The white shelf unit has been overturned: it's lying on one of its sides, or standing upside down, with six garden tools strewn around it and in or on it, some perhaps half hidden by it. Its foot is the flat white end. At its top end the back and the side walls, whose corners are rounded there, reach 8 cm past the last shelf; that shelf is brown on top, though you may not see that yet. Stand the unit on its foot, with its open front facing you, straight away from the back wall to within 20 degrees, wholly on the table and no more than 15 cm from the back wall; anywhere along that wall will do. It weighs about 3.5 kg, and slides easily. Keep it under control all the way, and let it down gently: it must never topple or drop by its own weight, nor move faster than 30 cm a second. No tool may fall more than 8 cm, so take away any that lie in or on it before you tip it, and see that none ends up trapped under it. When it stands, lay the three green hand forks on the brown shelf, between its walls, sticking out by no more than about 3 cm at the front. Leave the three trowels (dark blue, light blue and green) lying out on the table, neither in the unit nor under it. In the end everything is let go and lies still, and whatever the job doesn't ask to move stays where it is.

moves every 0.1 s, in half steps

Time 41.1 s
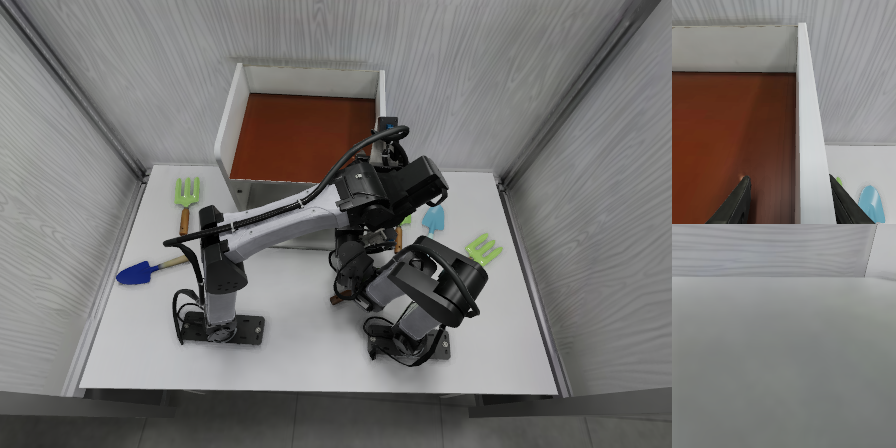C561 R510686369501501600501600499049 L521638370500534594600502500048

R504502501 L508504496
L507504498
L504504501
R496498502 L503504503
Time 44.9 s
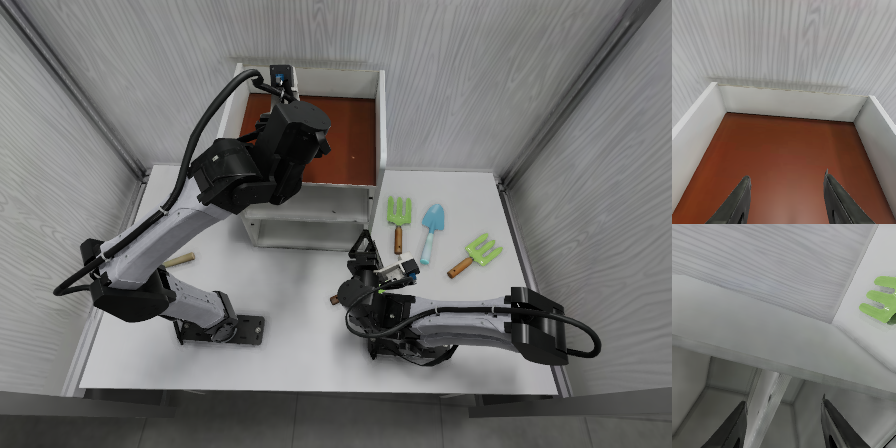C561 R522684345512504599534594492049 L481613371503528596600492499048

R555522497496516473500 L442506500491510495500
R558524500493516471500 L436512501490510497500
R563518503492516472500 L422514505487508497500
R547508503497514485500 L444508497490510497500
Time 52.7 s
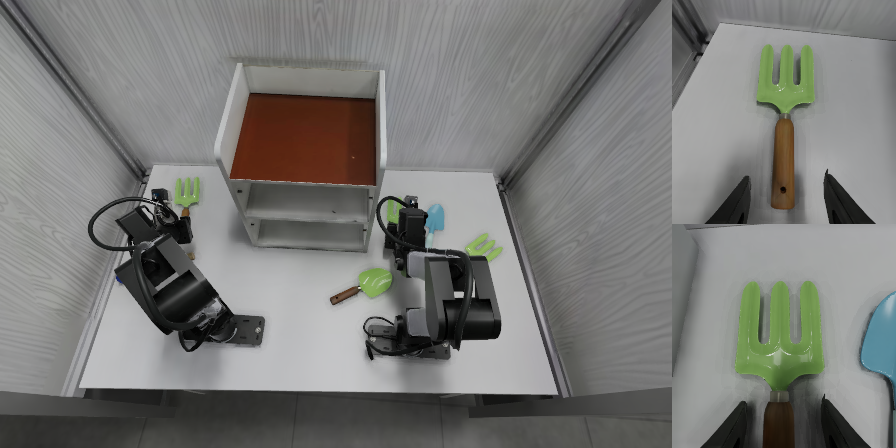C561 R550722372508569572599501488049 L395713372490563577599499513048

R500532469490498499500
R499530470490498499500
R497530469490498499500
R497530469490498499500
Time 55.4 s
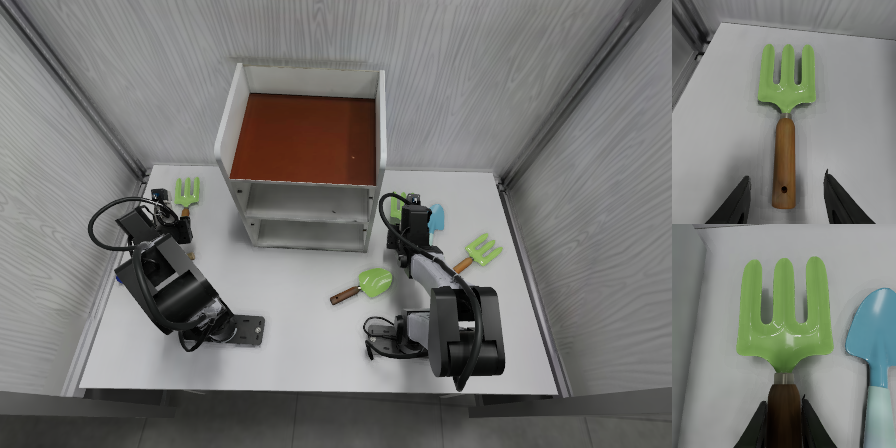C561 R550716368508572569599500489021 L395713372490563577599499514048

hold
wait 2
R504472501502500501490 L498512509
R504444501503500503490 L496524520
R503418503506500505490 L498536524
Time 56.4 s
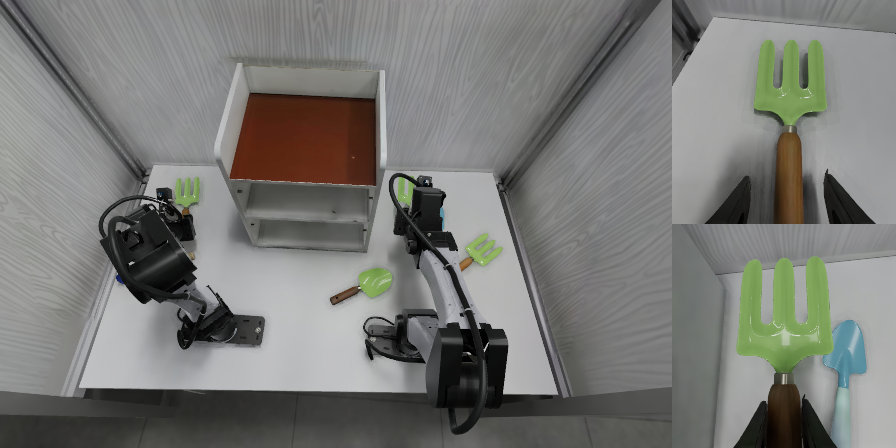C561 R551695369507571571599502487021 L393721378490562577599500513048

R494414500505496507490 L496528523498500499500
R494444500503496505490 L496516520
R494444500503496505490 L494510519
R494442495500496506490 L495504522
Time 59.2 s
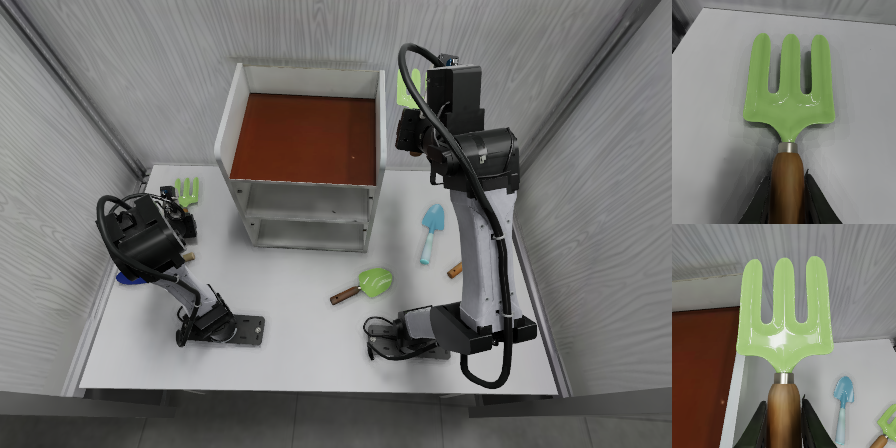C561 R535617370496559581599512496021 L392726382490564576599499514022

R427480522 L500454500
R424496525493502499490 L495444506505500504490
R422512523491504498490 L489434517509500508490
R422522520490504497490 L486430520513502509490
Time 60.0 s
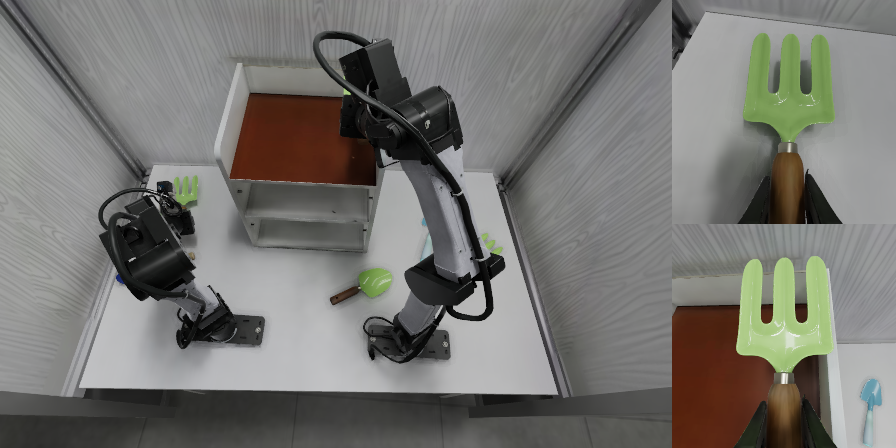C561 R511617374493563577600510501021 L393720380491566574599497514022

R449544517491506492490 L491468513510500506490
R453548515491508492490 L491468513510500506490
R450550513491508492490 L491472513509502505490
R432566515488508490490 L494480510507502504490
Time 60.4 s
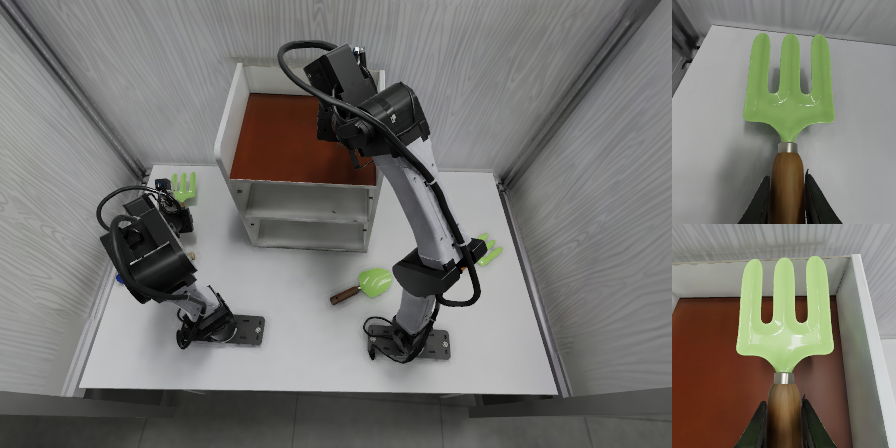C561 R502622376495566575600507500021 L393717382490564576599499514022

R447560516488508490490 L498488506
R453558512491508489490 L500494503
R455548509494508492490
R448552508495506490490
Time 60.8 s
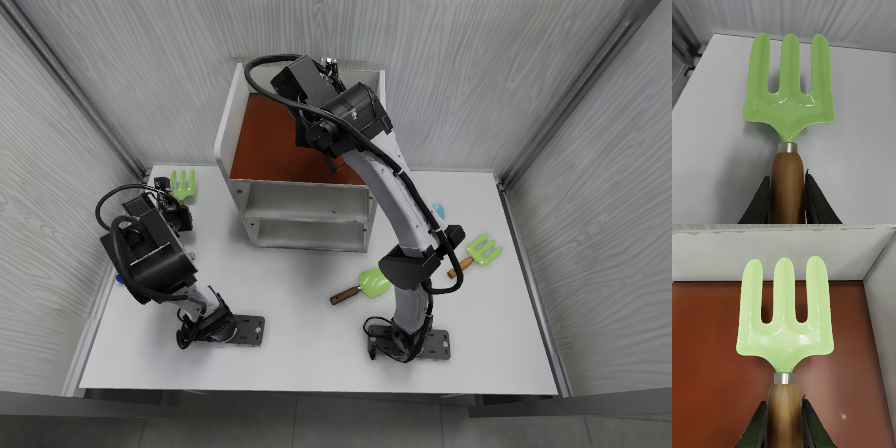C561 R494630377499569572600504498021 L393716382490563577599499513022

R454552511492506491490
R465552510494506492490
R476546506495506493490
R482546503496506492490
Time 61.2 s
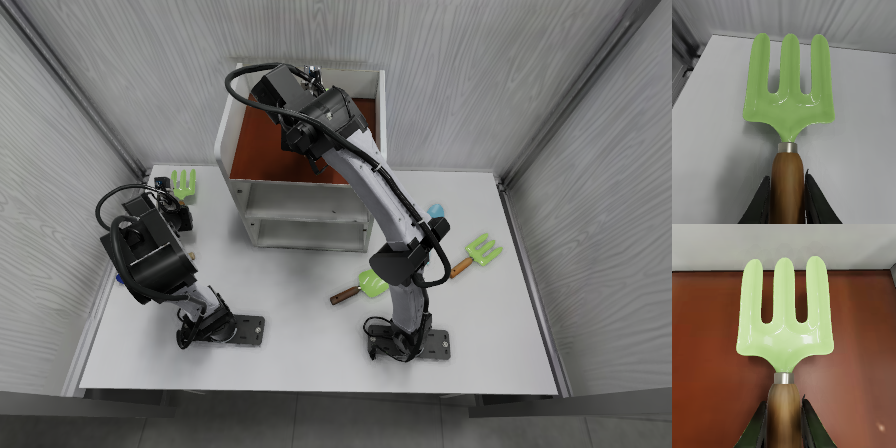C561 R488635379501571571600502497021 L393716382491563577599499512022

R486546498495504490490
R491536498496504492490
R495530496498502493490
R500530494500502494490
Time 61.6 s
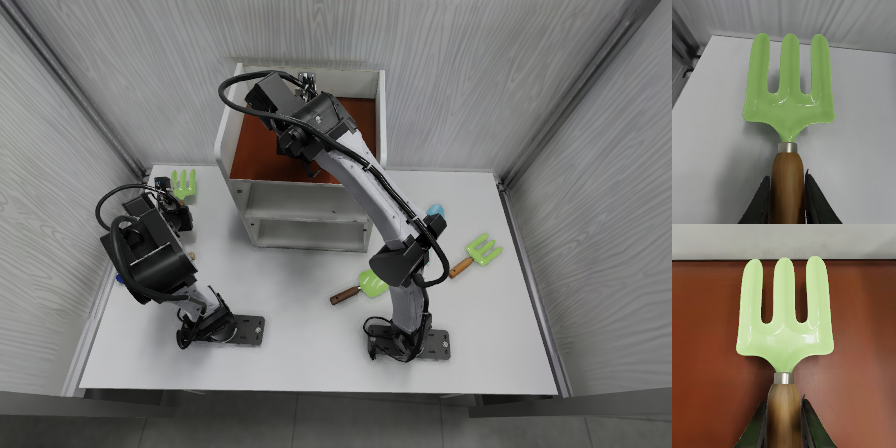C561 R486640380502571570600501496021 L393716382491563578599499512022

R502530491498502493490
R506526490500502494490
R505524491
R506520490
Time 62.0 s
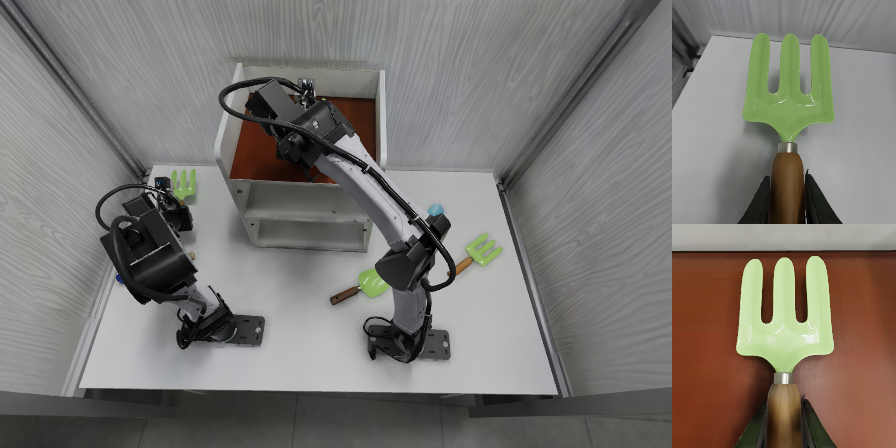C561 R486643380502571570600501496021 L393716382491563578599499512022

R506516490497502495490
R503512490
R502512491
R502512491
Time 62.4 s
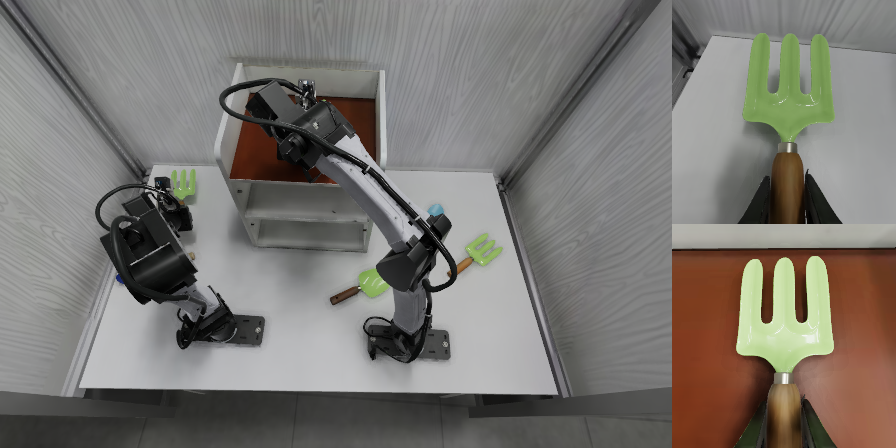C561 R486643380503571570600501495021 L393716382491562578599499512022

R502512491
R504512493
R504510495
R505508497
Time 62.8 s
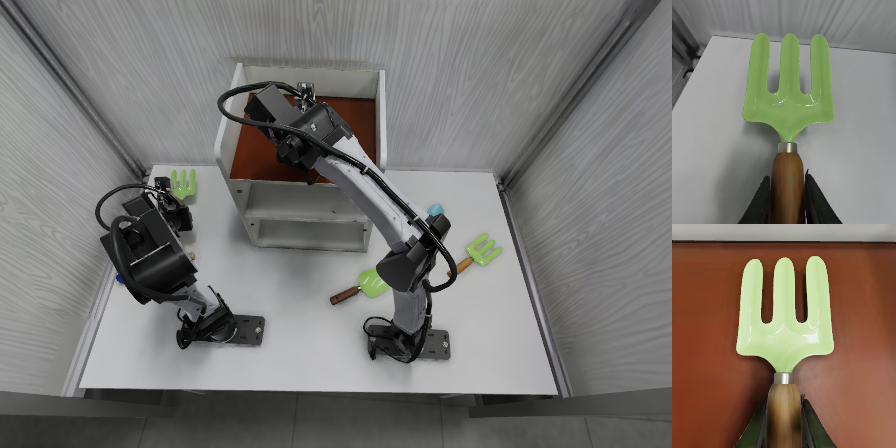C561 R486644379504572569600499495021 L393716382491562578599499512022

R503502500
R501502498
hold
hold
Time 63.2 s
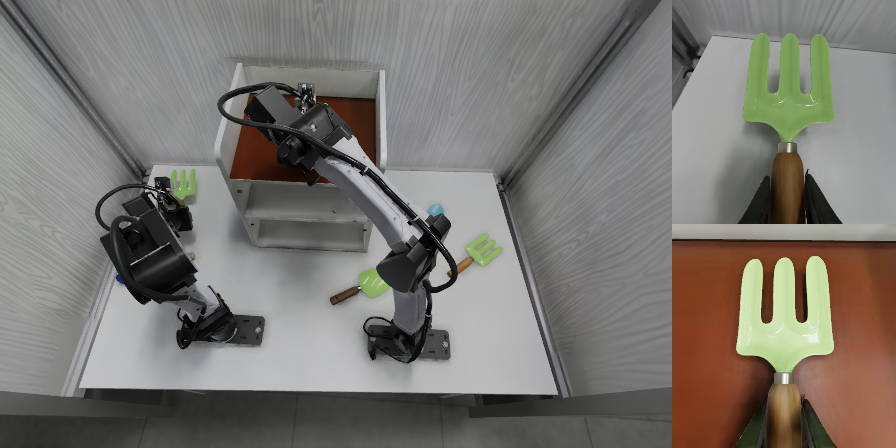C561 R487644379505572570600498495021 L393716382491562578599499512022

hold
hold
R500500500500498500524 L510476501
R500500500500498500524 L519450503
R497502500500498500519 L525422505503502500490
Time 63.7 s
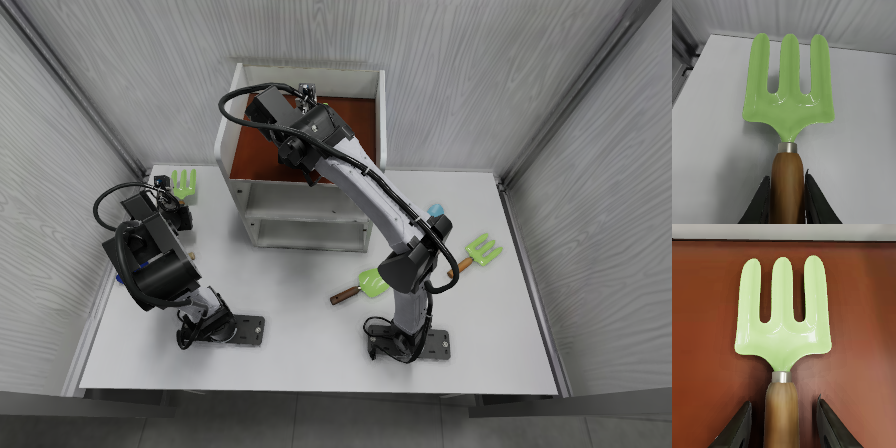C561 R487644378505572570600498495043 L394712382492564577599498512022

R496502502 L522406511506502502490
R496502502 L525408511506502500490
R496496486 L528414508
R496492468 L529414506503500500490
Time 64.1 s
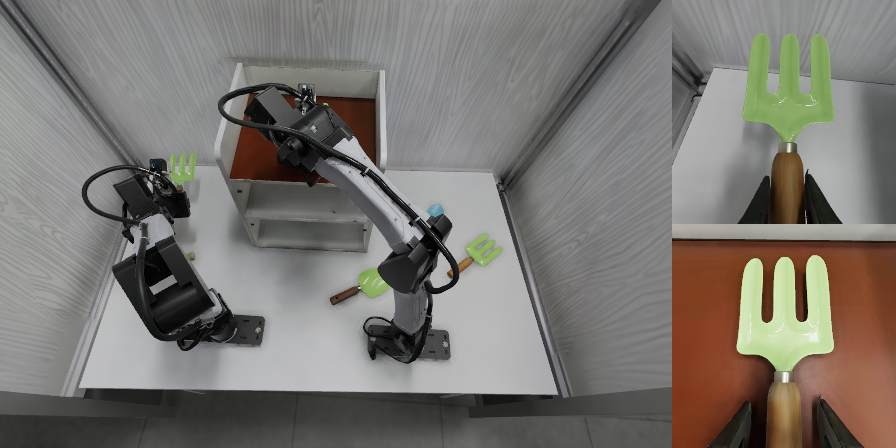C561 R487644378504572570600498495043 L398697383494562578600498509022

R496488455 L530414505503500500490
R501488464 L519440503
R509484465503506503506 L519442503503498500490
R517482459503508503506 L523440498
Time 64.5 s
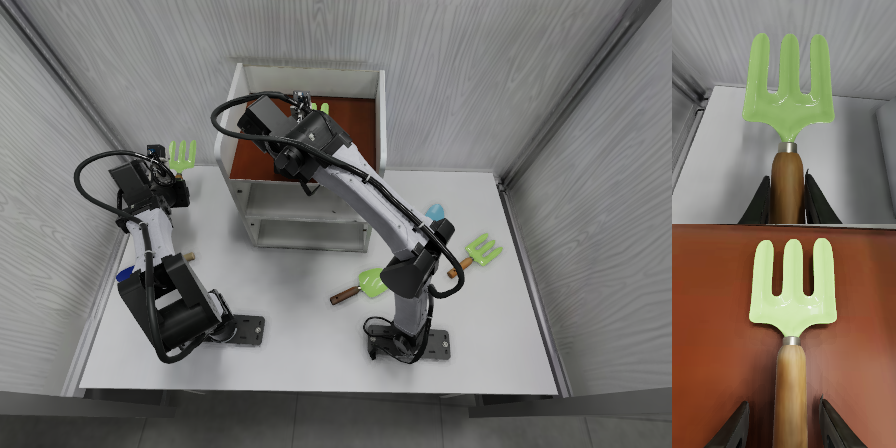C561 R486643371503572569600498498047 L402686384496561579600497507022

R517480449503506503500 L528422501501500498490
R514482465505506504500 L519436503
R527482465505510507500 L520438501
R543484458502512507500 L525442495498498499490
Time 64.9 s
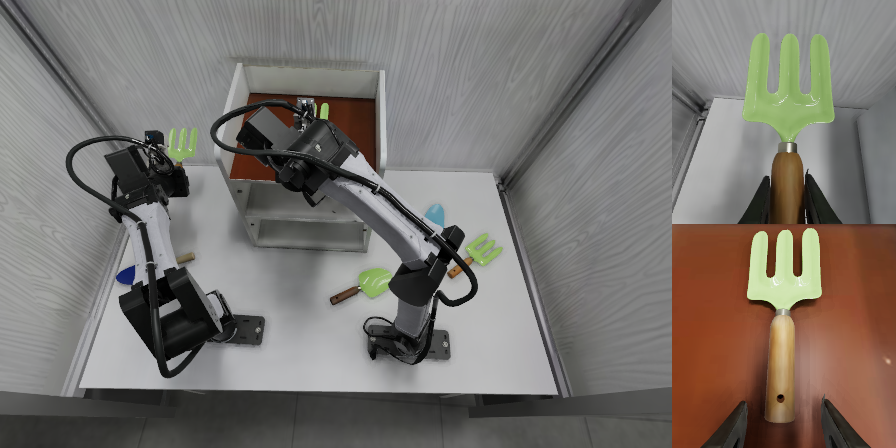C561 R488641364503572569600500497049 L406675384498560580600497505022

R554480446504512508500 L528424498501500498490
R541478464505510510500 L518438500
R548486468505512510500 L520440498
R560498467502514507500 L526442494498498499490
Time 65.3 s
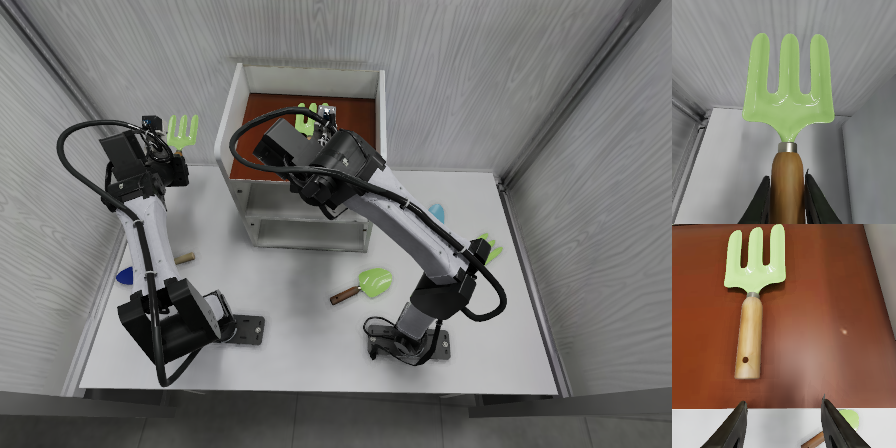C561 R495638356501571570600505493049 L410664384499559581600497503022

R570500457501514508500 L529424496501498498490
R552494470504512508500 L518442500
R553502474504514508500 L518446497
R560516475502516504500 L525448492497496497490
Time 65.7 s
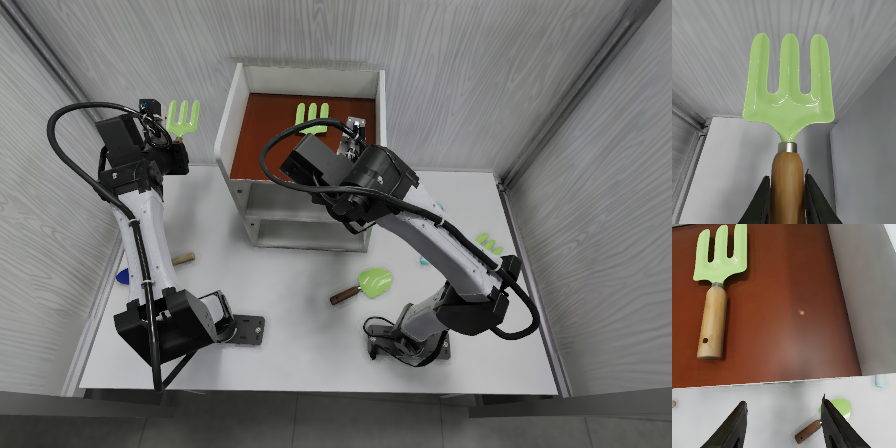C561 R505638350501571570599510488049 L414652384500557582600497502022

R573522473500518506500 L529430496501498498490
R554508483502514504500 L518452500
R559514487502516504500 L518460500
R564530489499518502500 L524458497497496497490
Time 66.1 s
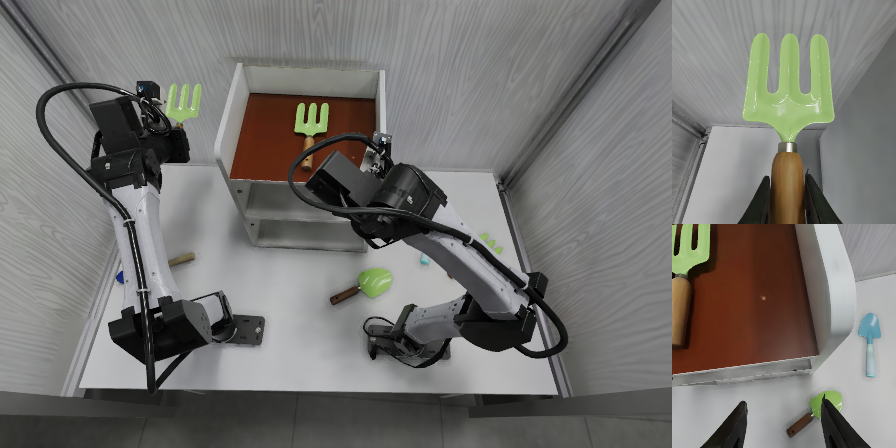C561 R515641345503571570598513483049 L418641384502555584600497500022

R578538488499522502500 L531438497
R555520494500518506500 L520456498
R551526496499518504500 L524460499500496500490
R552540497497518503500 L531462497497496500490
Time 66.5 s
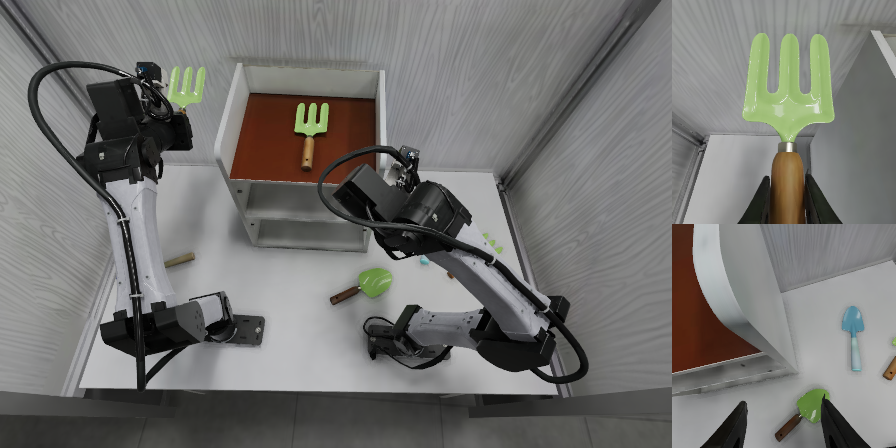C561 R525645343508571570595515474049 L424631383503553585600497498022

R566554493494520500500 L541448498498498499490
R546534495496514502500 L523462498
R542538497494514498500 L527470499500494500490
R547548500493516496500 L541474498496494502490
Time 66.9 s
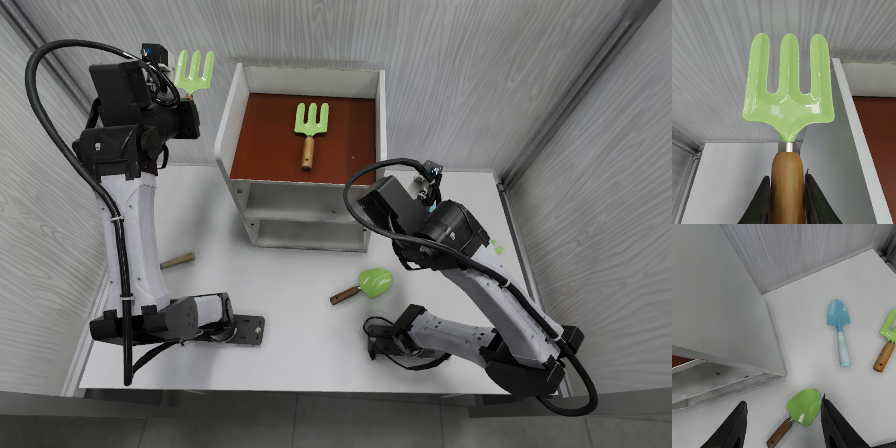C561 R535651342513571570592518465049 L431622383506550586600497495022

R558566500490518494500 L557464498496496502490
R540544500491510495500 L531476500499492502490
R538546498490510497500 L531486500499490502490
R541554504490512497500 L545494499496492502490
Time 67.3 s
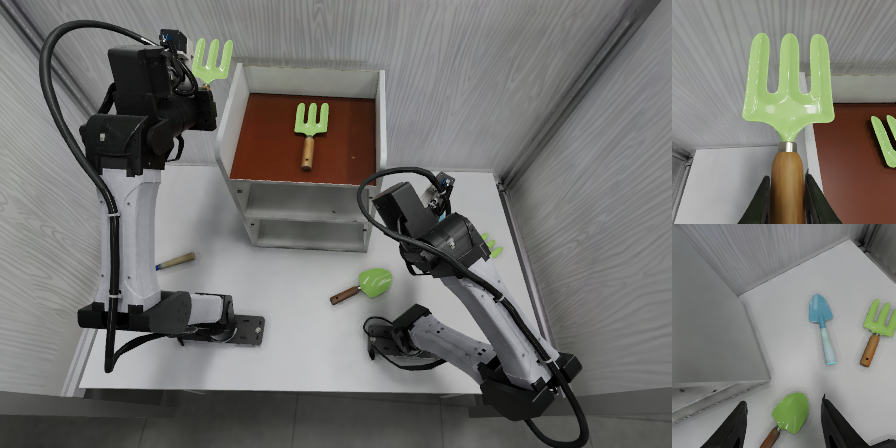C561 R543660342520572566588517455049 L441616382509549587600498491022

R554568501487516494500 L565490498496494502490
R535548499488508495500 L537498500496490502490
R535550499488508495500 L534514500493484502490
R540554502490510497500 L543528499492482504490
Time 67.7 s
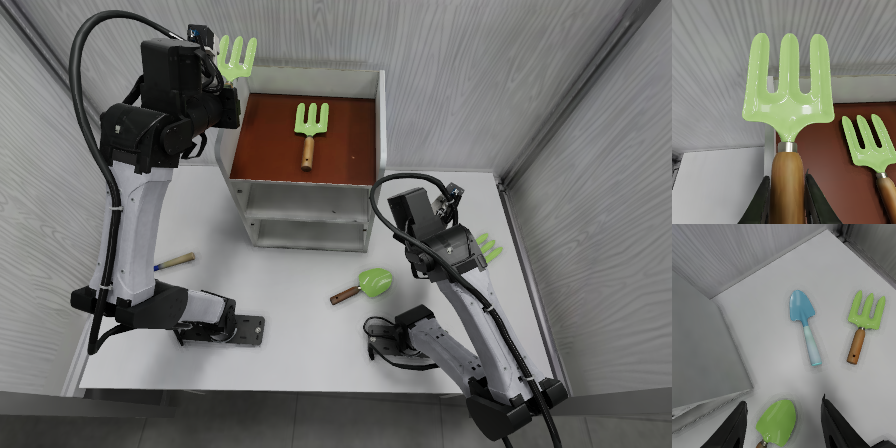C561 R550668342527574562583514447049 L453614381511550586599498488022

R552568500487516494500 L561534496489484504490
R534548497488508495500 L531528500492482504490
R534550497488508495500 L520542501490476505490
R541554501491510498500 L517556499490472505490
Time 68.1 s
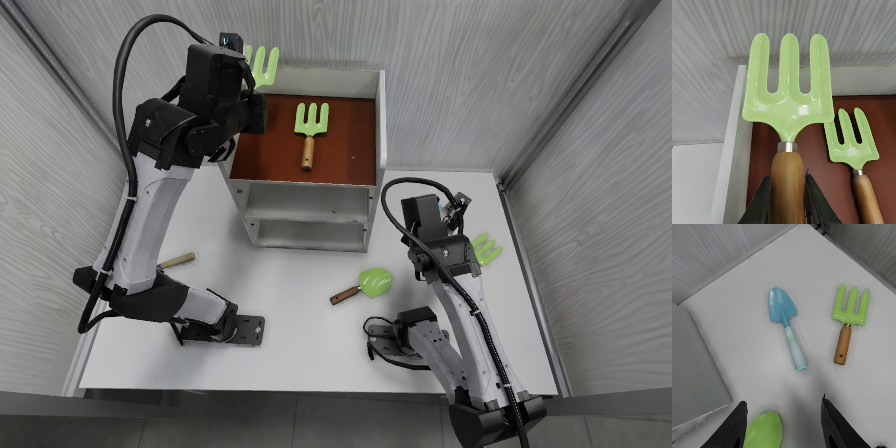C561 R557677342534575556579510439049 L462618380509553584600497491022

R554568498488514498500 L528578495485472505490
R535550496488508498500 L513572500485474508490
R532550496488506498500 L500570503488474508490
R540554500491508498500 L492572501488474508490
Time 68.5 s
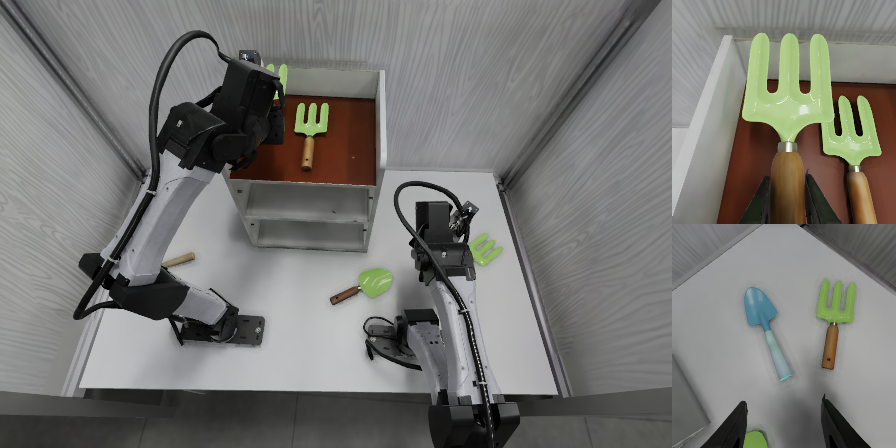C561 R565686342540576551573508432049 L466627380502559581600498499022

R554568496488514498500 L494580498488476508490
R535550493490508499500 L493556496492480506490
R535550493490506499500 L491546498498484506490
R542558497492508501500 L490542497500486506490
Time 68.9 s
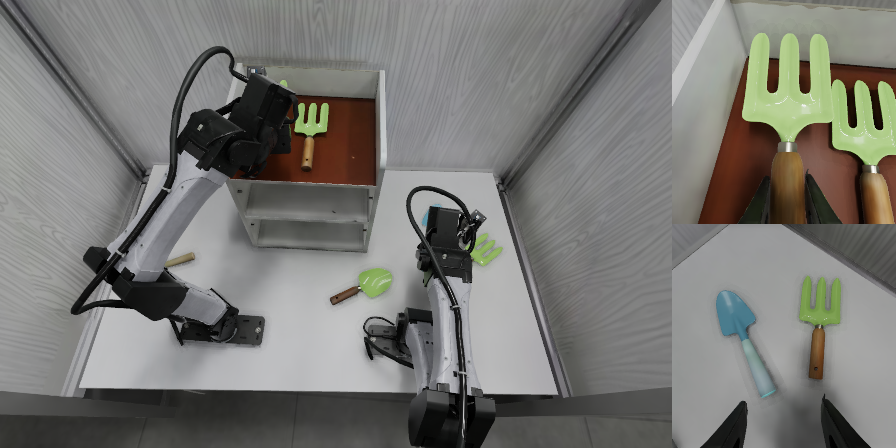C561 R572694342545576547567506426049 L467635380497562578600498505022

R553570493489512501500 L490550497498488509490
R532556493486506501500 L487536494499490507490
R528552492487504502500 L487528494500490506490
R531546495492504504500 L488526492500492506490
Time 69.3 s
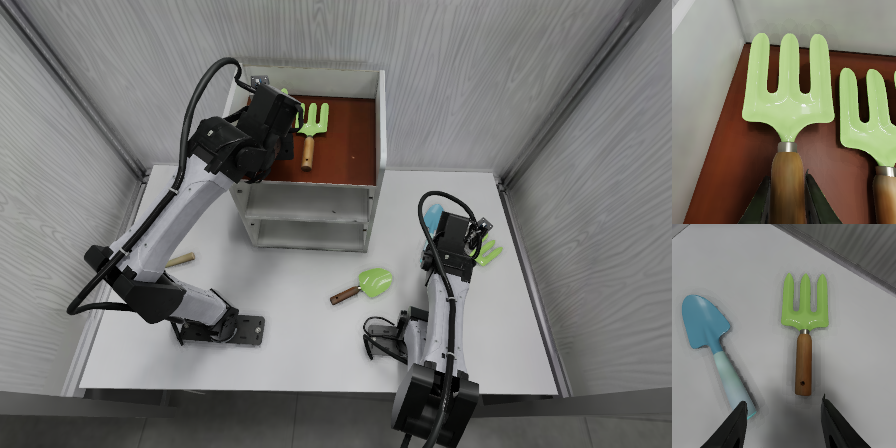C561 R579702342549576542562503422049 L467639380496563578600499507022

R533550492490506502500 L488528492500492506490
R525546492489504504500 L488528492502494507490
R519540493492504504500 L487526494501494508490
R514528493493502505500 L487520494501494508490
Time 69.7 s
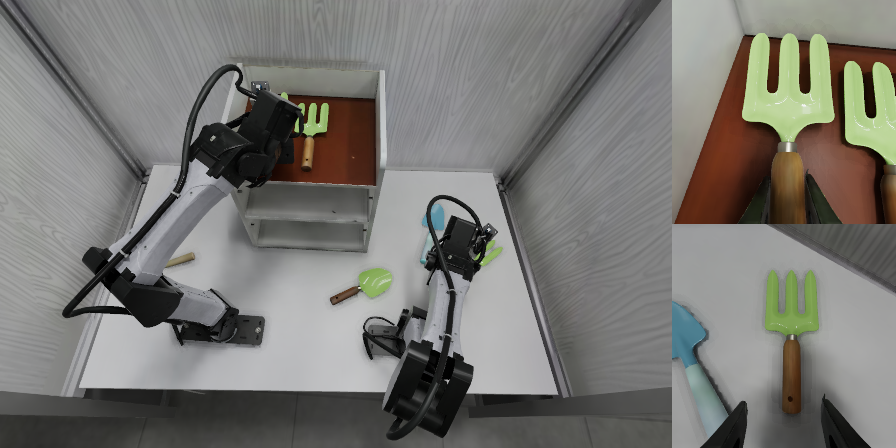C561 R584707341550577538559501420049 L467642380496563578600498507022

R512526492495502503500 L487516494501494508490
R511522496495502503500 L487514494502494507490
R511524493495502503500 L487512494502494507490
R512524495495502503500 L488512492501494508490
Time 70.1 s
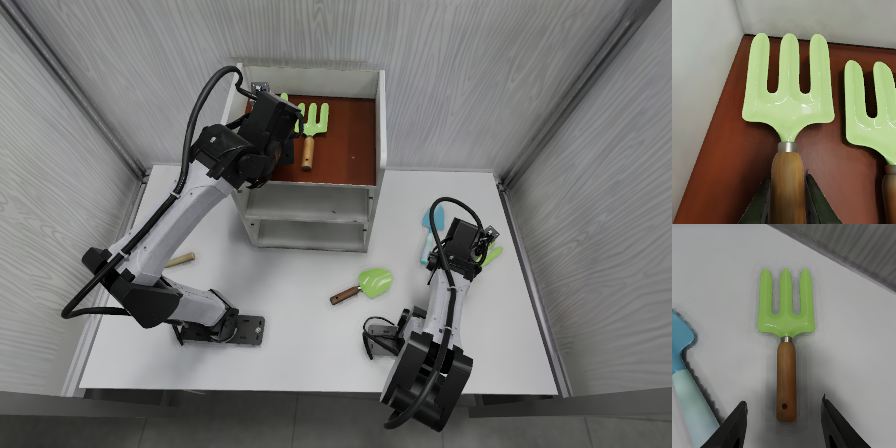C561 R586709341551577537558501419049 L467642380495562578600498507022

R512524495496502505500 L487512494499494507490
R511524493496502505500 L490510497499494507490
R505520494495502506500 L493508496499496504490
R501514496495500503500 L495506496
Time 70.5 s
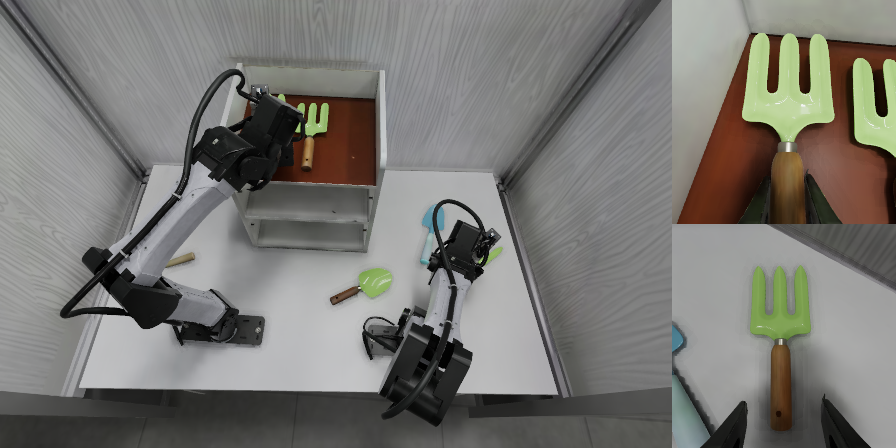C561 R587712340551578536557500418049 L466643380492562578600501510022

R501510498 L495506496
R503508497
R503508497
R501508496
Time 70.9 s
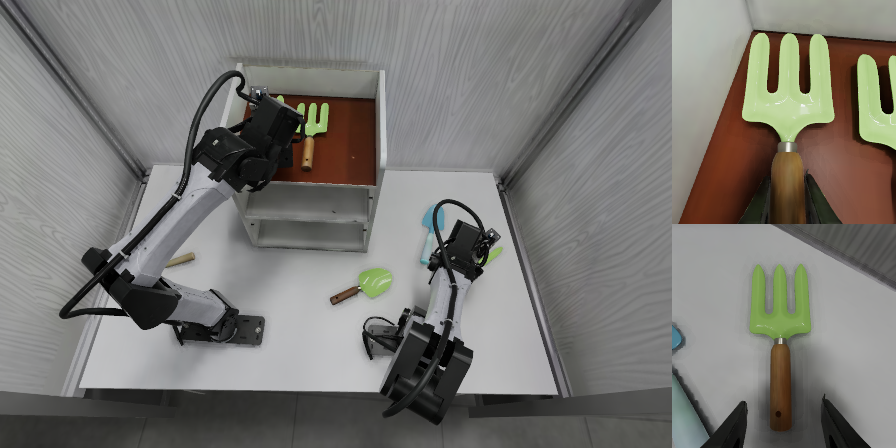C561 R587712340551578536557500418049 L466644379491562578599501510021

R501506496
R501504498
hold
hold
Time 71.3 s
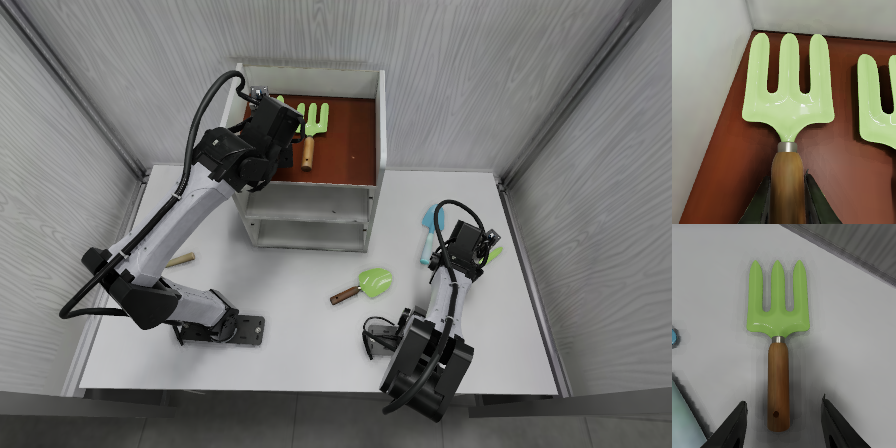C561 R587713340551579535557499418049 L466644379491562578599501510021

hold
hold
R509518508 L502500501500500500524
R520534514 L502500501500500500524
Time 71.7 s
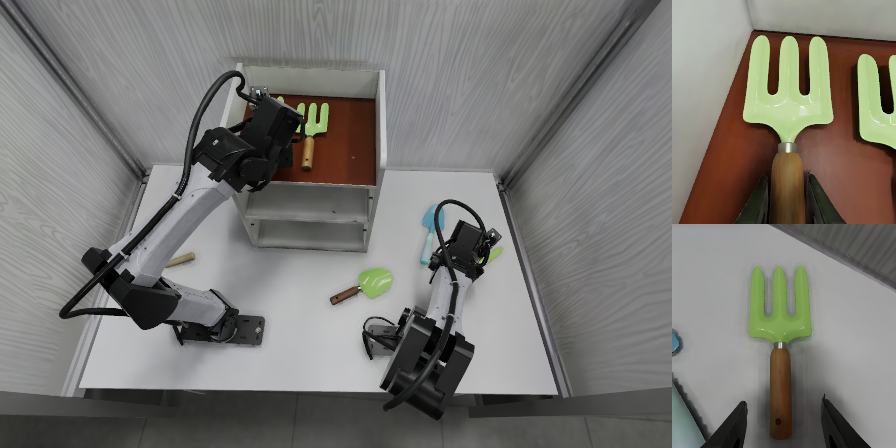C561 R589713342552577536557501418049 L466644379491562578599501510034

R522556514497498503500 L502500501500500500519
R522564514495494503500
R517556511493494505500 L502476491
R512546510495494503500 L503450481
